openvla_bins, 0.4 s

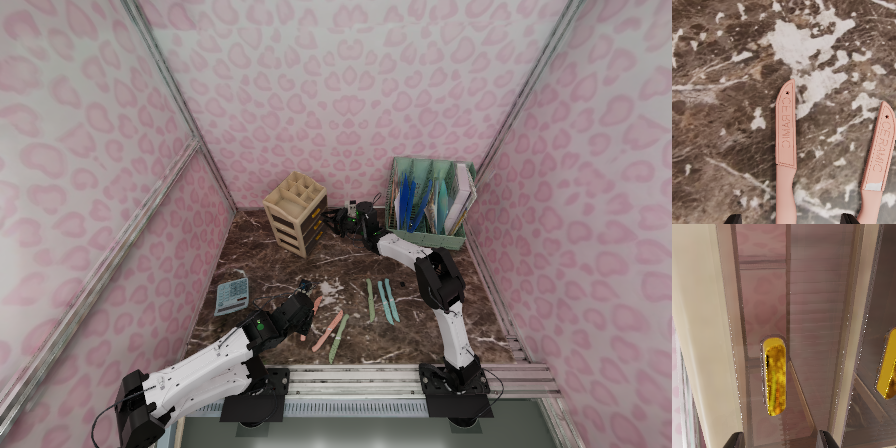R -40 -23 908, -87 -24 44, 17 69 70, 35. L -102 286 774, 23 11 97, 93 26 -25, 46. Camera 898, -2 -63 -77

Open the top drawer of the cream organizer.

113 113 144 128 131 130 91 134 146 168 128 128 127 123
